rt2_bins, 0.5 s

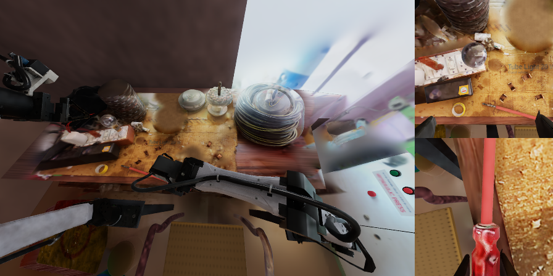R 129 165 20, -4 42 -91, 97 -21 -14, 26. L 271 447 298, 46 1 -89, 2 -100 0, 92. Camera 62 6 559, 49 5 -87, 6 -100 -3

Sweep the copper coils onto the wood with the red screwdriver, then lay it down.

0 140 142 129 128 168 72 255 128 128 128 128 128 128 0
